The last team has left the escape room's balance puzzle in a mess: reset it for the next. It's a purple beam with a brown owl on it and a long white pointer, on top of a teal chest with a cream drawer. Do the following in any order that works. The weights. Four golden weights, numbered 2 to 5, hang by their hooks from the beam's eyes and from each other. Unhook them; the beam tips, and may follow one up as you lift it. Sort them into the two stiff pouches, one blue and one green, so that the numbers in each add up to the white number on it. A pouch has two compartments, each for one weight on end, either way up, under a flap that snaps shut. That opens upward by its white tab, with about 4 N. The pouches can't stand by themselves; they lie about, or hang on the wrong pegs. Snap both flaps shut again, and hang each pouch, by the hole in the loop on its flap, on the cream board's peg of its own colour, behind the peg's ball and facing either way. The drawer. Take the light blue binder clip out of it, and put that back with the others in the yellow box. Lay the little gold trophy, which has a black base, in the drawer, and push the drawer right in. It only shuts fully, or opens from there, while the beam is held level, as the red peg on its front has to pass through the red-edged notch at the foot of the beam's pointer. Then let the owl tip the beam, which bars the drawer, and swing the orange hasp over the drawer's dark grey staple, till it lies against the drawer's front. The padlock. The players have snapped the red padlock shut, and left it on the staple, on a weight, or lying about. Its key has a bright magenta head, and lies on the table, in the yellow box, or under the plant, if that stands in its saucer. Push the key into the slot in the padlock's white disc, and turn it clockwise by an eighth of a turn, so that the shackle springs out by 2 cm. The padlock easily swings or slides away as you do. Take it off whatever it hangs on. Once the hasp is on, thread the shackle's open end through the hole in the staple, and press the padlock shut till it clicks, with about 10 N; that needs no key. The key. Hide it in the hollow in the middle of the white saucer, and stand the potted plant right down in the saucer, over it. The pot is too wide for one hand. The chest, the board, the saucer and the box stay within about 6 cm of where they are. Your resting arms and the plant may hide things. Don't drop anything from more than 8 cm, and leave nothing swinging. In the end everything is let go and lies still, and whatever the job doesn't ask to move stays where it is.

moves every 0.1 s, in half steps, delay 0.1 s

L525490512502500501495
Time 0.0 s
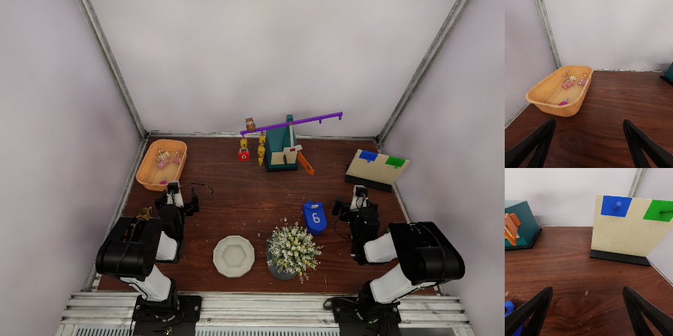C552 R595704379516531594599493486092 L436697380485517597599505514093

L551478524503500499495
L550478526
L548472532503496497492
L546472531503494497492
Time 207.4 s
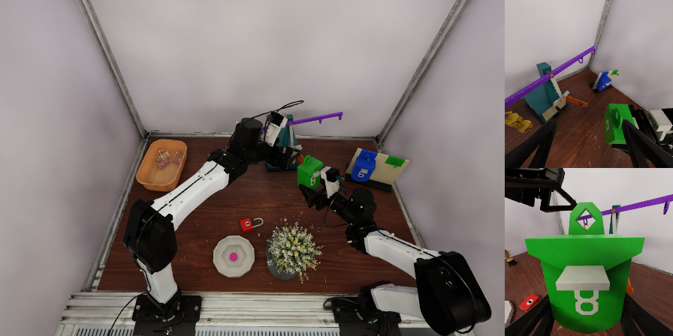C552 R547674377439513578579502561070 L530646390576534555564477426090

hold
hold
hold
L489504478
L476508458
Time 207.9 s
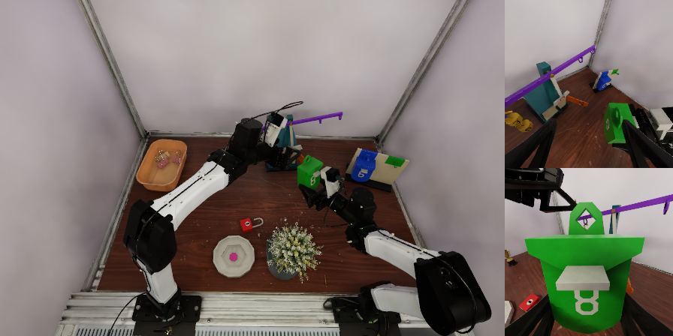C552 R547674377439513578579502561070 L529647389576535555564477426090

L493518448
L518516455504502495500
L533520470506500496500
L529524488504496495500
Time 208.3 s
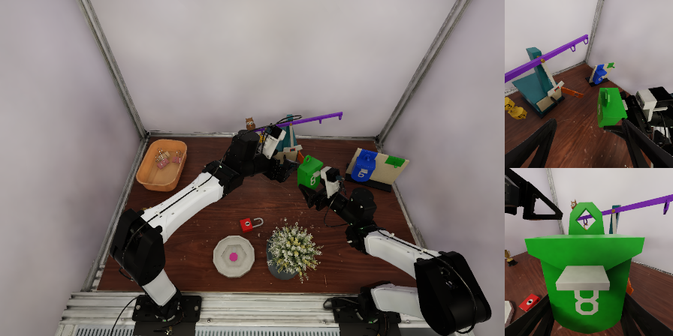C552 R547674377439513578579502561070 L530652378578536551560477423090

L519518497503492497500
L514510503504492495500
L514504503502492494500
L512504503502492494500
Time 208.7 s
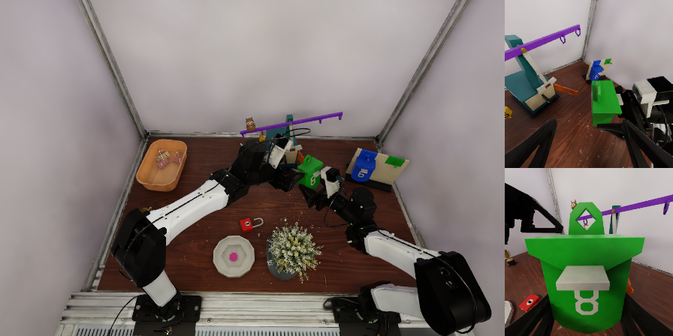C552 R547674377439513578579502561070 L533656375578536551560478423090

L509504504502492494500
L509506504501492496500
L509506504501494496500
L509504504501494496500
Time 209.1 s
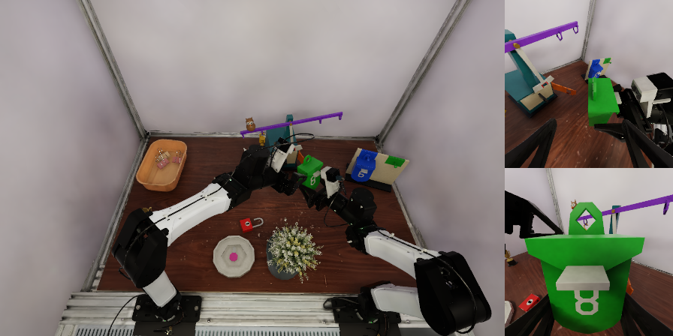C552 R547674377439513578579502561070 L535657374578536552561478423090

L507504505500494496500
L503502510500494496500
L500500511500494496500
L500498511501494496500
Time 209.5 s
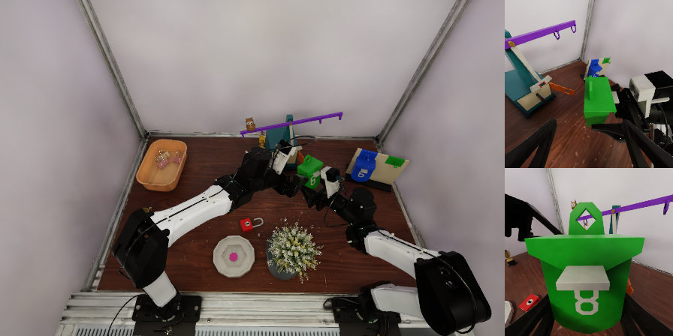C552 R547674377439513578579502561070 L536658373578535552560478423090

L500500511501494498500
L500498511499494497500
L501500509
L501500507
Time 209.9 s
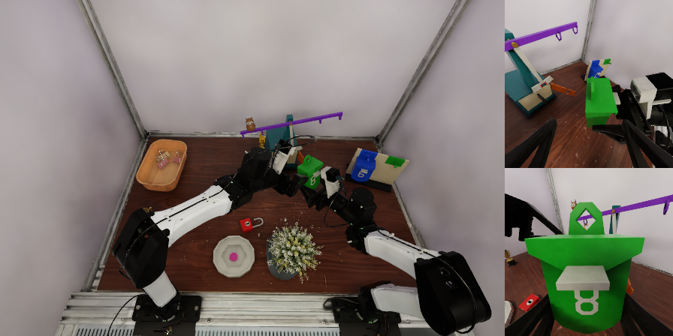C552 R547674377439513578579502561070 L535657374577535553562478424090

L501500507
L502502505
L503504503
L503504503
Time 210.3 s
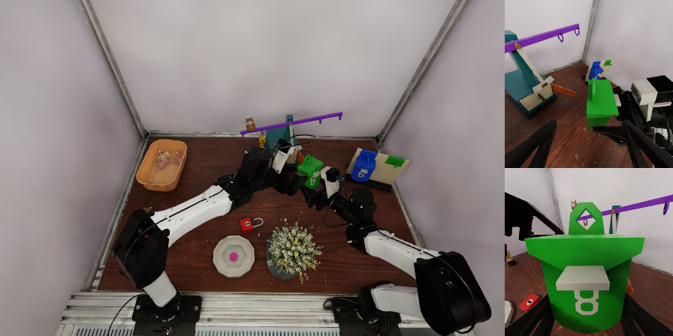C552 R547674377439513578579502561070 L535657374577534554562477425090

L503504503
L501502503
hold
hold
L501496503
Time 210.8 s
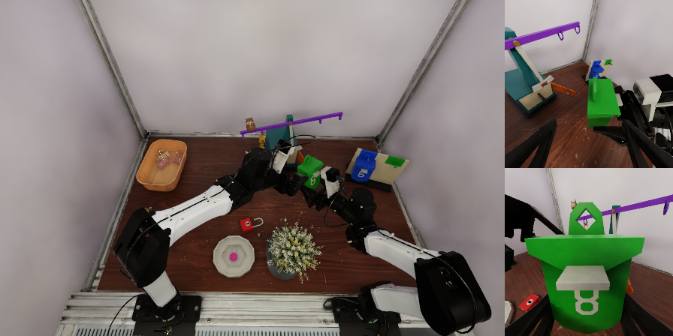C552 R547674377439513578579502561070 L536658374577535554562477425090

L502496501
hold
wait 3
L512516507
L527534513
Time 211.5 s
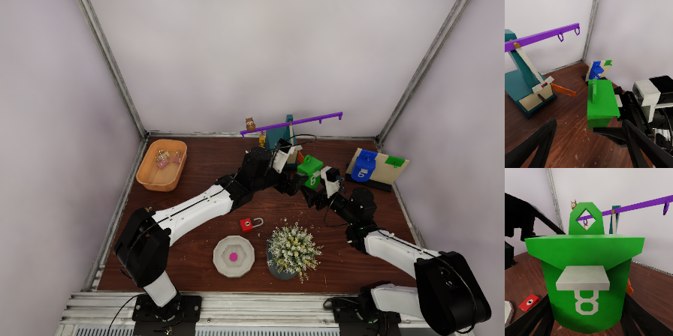C552 R547674377439513578579502561070 L536658375577534554562477425090

L538544517
L545546518
L541518521
L535492525504500495500
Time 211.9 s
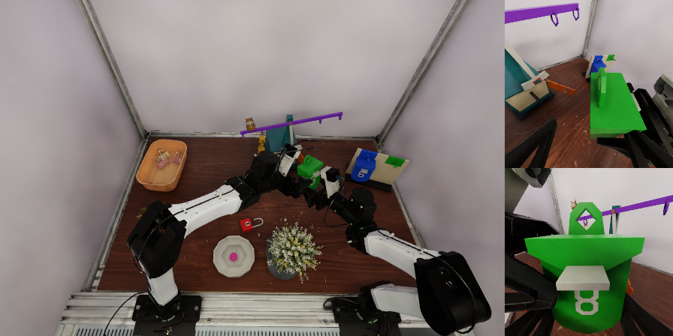C552 R548674377439513578579502561070 L541666377577537552562477425090

L522466522505500493500
L511456515
L504452510
R500512496 L502444512
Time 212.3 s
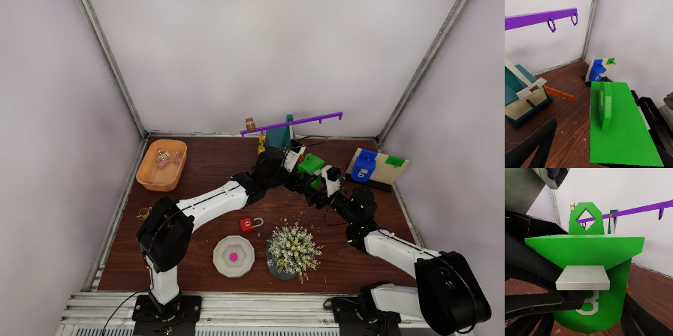C552 R548671378440511579580501560070 L545664380577536553562477425090

R498520495492498499490 L503452510
R496526494490496498490 L503460508507500494500
R496524494492498499490 L500478506
R498518495 L497494503
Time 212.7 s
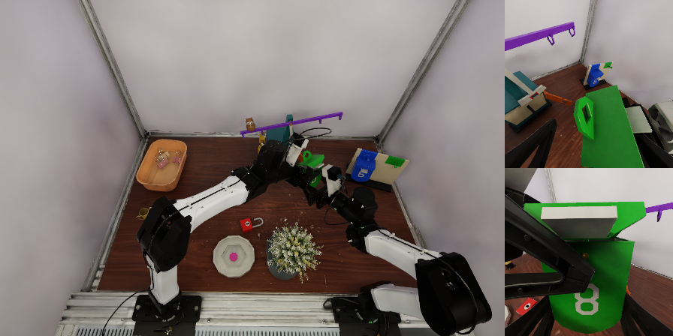C552 R548671378440511579580501561070 L546658381578535552561477424090

R499514497 L497494503
R501510498 L497494503
R500506500 L493478512
R502504501 L489462522
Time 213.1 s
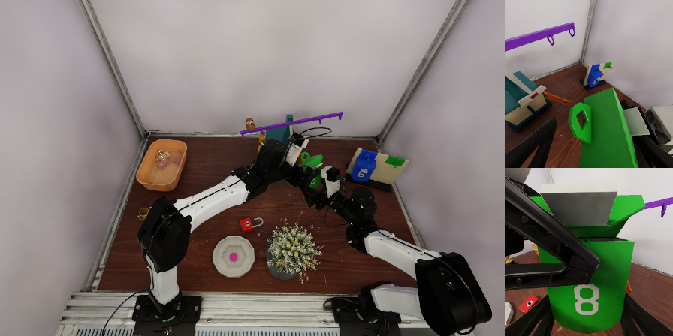C552 R548673377439513578579502561070 L546658381578535552561477424090

L484452530
L480460533
L477486532496502505500
L476508529492502510500
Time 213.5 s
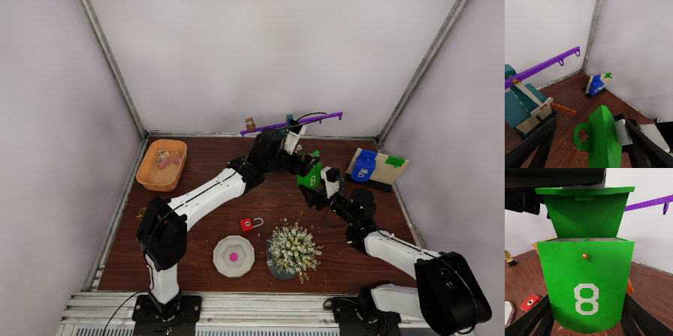C552 R547674377439513578579502561070 L543647386578529555562477425090

L471522529492504510500
R503496503 L468524530492504510500
R501496503 L464532537493504508500
R501496503 L465534540493504508500
